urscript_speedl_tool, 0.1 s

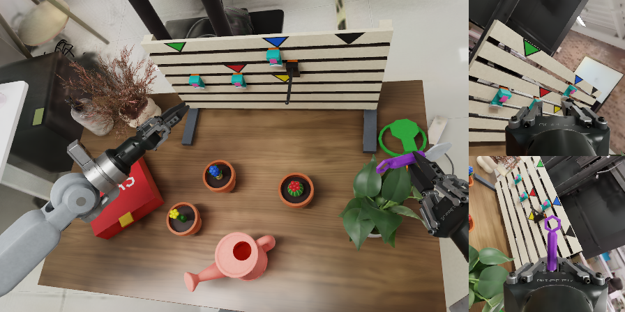R 144 562 208, -31 25 92, 40 -84 37, 16. L -278 608 398, 76 3 65, 56 -55 -62, 32. Camera 857, -23 89 39, 97 26 0

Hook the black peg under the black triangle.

speedl(in_tool([0.000, 0.000, 0.000, 0.00, 0.00, 0.00]), a=5) # right
rq_move(255) # right
speedl(in_tool([-0.100, 0.034, 0.167, 0.03, 0.20, -1.37]), a=5) # left
rq_move(180) # left
